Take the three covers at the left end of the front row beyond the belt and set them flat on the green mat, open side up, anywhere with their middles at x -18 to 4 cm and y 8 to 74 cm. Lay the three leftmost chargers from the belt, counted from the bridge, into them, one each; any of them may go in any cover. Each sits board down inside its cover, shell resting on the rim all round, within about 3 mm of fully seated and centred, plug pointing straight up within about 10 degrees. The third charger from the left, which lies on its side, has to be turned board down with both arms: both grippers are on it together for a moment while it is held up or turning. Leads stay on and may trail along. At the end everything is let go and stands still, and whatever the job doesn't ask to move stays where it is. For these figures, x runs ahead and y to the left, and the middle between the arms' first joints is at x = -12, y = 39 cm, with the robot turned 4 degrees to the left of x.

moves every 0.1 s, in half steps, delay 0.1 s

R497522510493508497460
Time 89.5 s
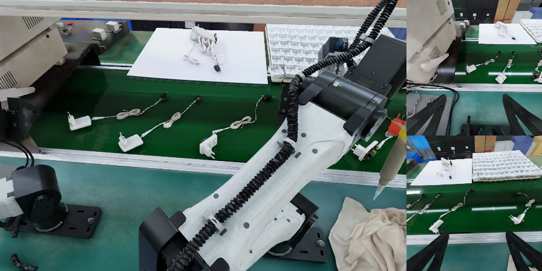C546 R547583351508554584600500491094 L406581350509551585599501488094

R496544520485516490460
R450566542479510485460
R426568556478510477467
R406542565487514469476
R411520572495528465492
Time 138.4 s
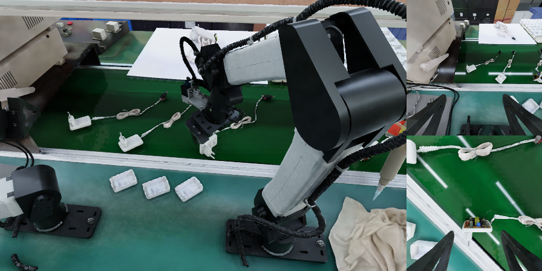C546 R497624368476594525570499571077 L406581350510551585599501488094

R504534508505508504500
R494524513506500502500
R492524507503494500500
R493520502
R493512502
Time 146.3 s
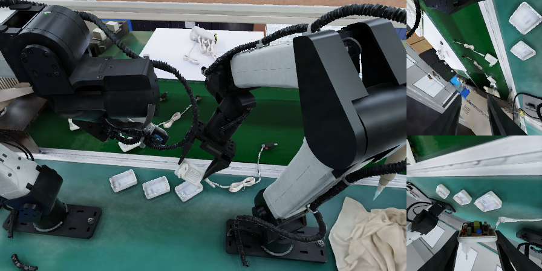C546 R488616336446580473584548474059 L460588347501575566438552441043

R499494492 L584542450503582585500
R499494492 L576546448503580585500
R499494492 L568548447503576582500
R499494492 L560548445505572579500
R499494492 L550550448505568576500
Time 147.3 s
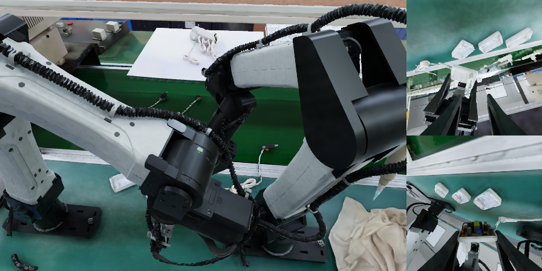C546 R489616335447579471584547473059 L483609327493570571406472518043

R497496500 L505520478506530541500
R497496500 L500510487506522531500
R497496500 L495502496505514522500
R497496500 L493498499505508519500
R497496500 L492496501505506517500
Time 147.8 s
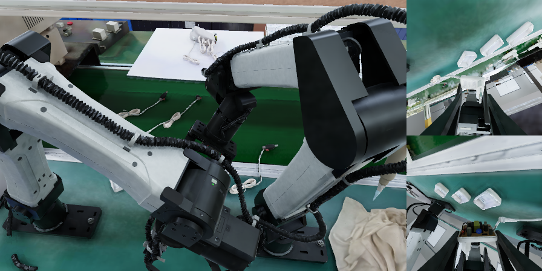C546 R489616335447579471584547473059 L485613323493569572413460530043

R497496500 L492496501506506515500
L490496502506506515500
L490496502506504515500
L490496502506504515500
L490496502506504515500
L490496502506504515500
L490496502506504515500
L487496503506504515500
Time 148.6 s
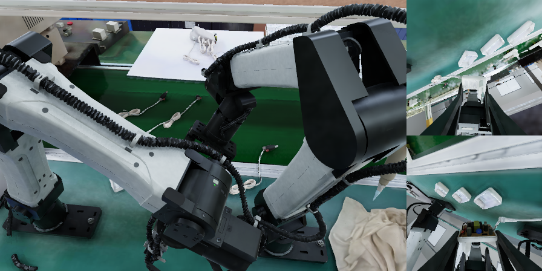C546 R488615335446579471584547472059 L486613323493569572414459531043

L486494504506504515500
L486492504504504511500
L488492506505502509500
L488492506504502508500
L483478496501502506500
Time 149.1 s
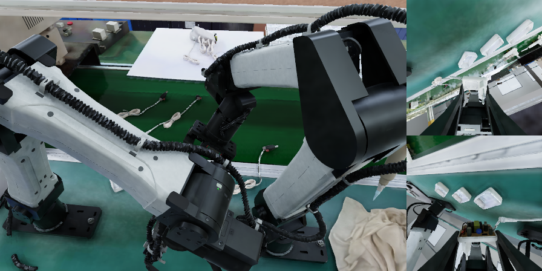C546 R488615335446579471584547472059 L486614323492568573416457532043

L477466487496502502500
L481460479494502498500
L483456476492500491500
L484454482493502492500
L484458487497504495500
L492478491495502496500
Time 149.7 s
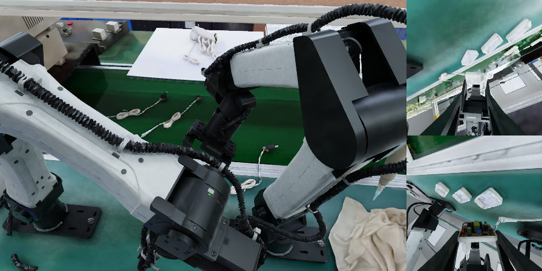C546 R488615335446579471584547472059 L486610319497569572417459536043

L502498494497498495500
L503498497497496495500
L503498497497496495500
L501498498497496495500
L500498497495496496500
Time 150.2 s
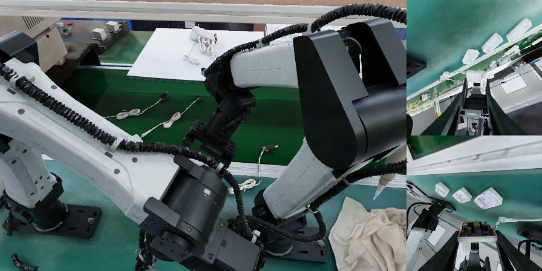C546 R488615335446579471584547472059 L486609318499569572417459537043

L498500499495498496500
L487506516499498507500
L477512535500498518500
L472510544499496520500
L470508550496492520500
L476504539496492515500
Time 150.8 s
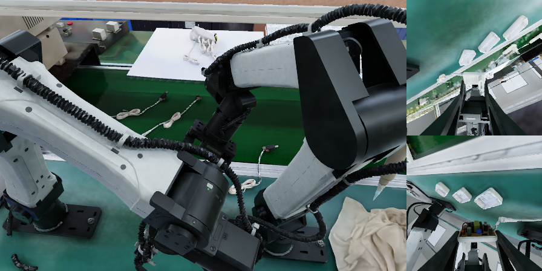C546 R488615335446579471584547473059 L485610322494568573419454537043

L478502531494494511500
L488496511493494502500
L497490497492496494500
L498490493493496492500
L497490495493496492500
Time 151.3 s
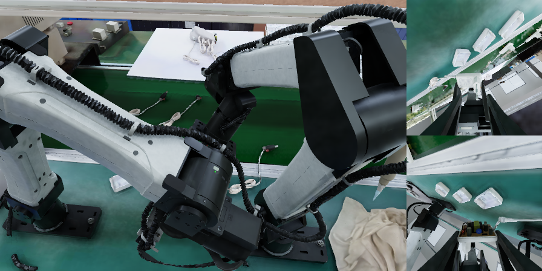C546 R488615335446579471584547473059 L484610325490568572420451535043

L497490497493494492500
L497490497493494492500
L497490497493494492500
L497490497493494492500
L496490499492494494500
L496490499492494494500
L496490499493494492500
L495490496495496493500
L495490496495496493500
L496490499495496493500
L496490499495496493500
L488512518500488503500
L477536538505482509500
L475534547501484508500
L475534547499490507500
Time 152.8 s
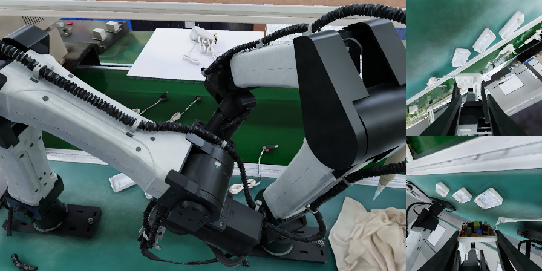C546 R488615335446579471584547473059 L484611327487568572419451533043

L482526535497494503500
L488520524
L500510510498500496500
L508504499498500493500
L508498496498500493500
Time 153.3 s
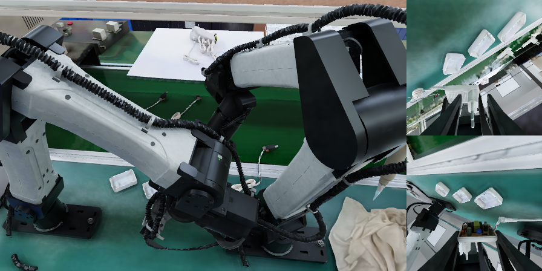C546 R488615335446579471584547473059 L482615332483568571419449529043

L506498499
L504498501
L504498501
L503498500
L503496500
L503496500
L502496501
L502496501
L503496500
L503496500
L503496500
hold
L502496501500500497460
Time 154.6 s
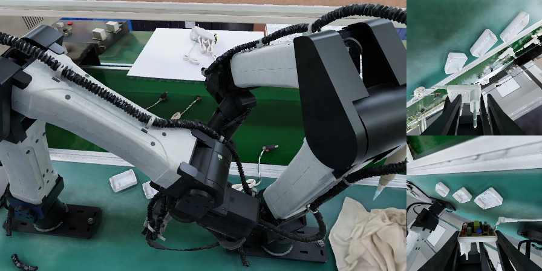C546 R488615335446579471584547473059 L482616332484569571418450529043

L500496500500500497460
L500496500498500499480
L500498500498500499488
L500496500498500499488
L501496498498502499488
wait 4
R500500500499500502516
